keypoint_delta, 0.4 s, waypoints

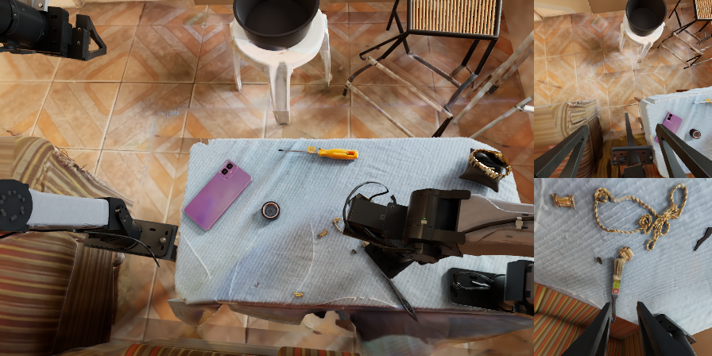R 182 657 90, 4 100 -2, 81 -2 59, 35. L -374 410 425, 10 88 46, 98 -1 -20, 92. Camera 715, -8 93 37, 100 9 0

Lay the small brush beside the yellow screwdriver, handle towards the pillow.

R504500499493500511493501493 L500500500
